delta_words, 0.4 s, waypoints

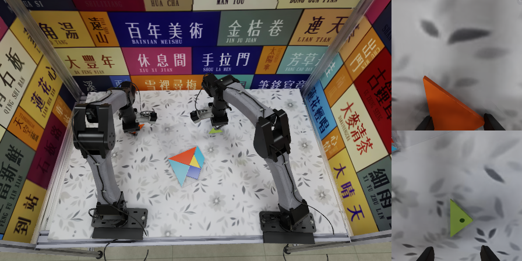R 96 837 531, -4 100 0, -17 -1 99, 49. L -273 893 532, 0 100 1, 20 1 -98, 49. Camera 906, 1 86 51, 100 -1 0

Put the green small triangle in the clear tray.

R right 1 down 26 away 8 tipaway 1 cw 1 tipright 2 close 1 L tipaway 0 close 6
